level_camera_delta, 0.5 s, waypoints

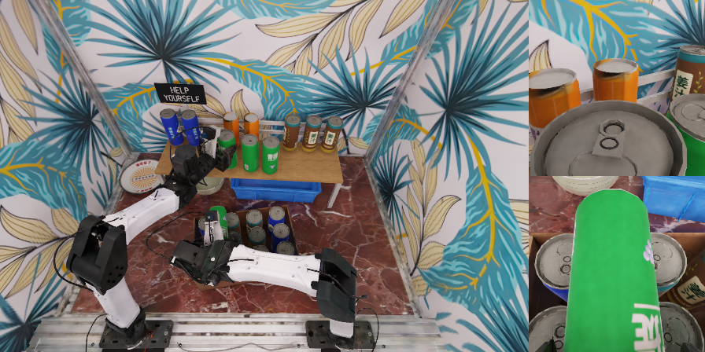R -124 713 325, -7 66 75, 99 -6 14, 74. L -113 585 609, 54 3 84, 84 0 -54, 56. Camera 896, 1 78 63, 100 -2 0

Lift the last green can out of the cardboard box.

R495509502501499505501 L500508501500500500487
